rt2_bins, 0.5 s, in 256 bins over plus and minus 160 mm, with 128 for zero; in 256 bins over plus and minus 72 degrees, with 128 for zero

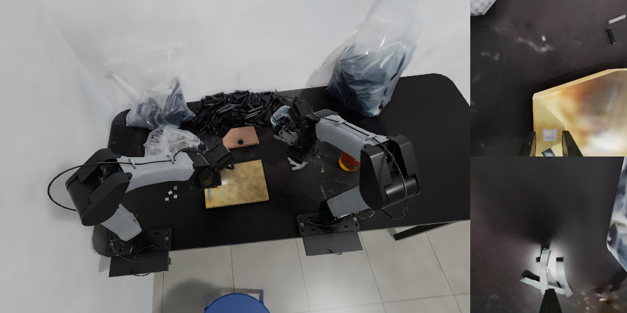R 239 -246 55, 13 3 -99, 70 -71 7, 0. L 183 80 28, 26 0 -97, 3 -100 1, 25. Camera -173 3 854, 47 -3 -88, -10 -100 -2

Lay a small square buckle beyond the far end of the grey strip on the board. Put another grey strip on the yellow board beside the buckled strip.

0 124 127 126 126 134 128 200 130 128 156 119 122 122 186
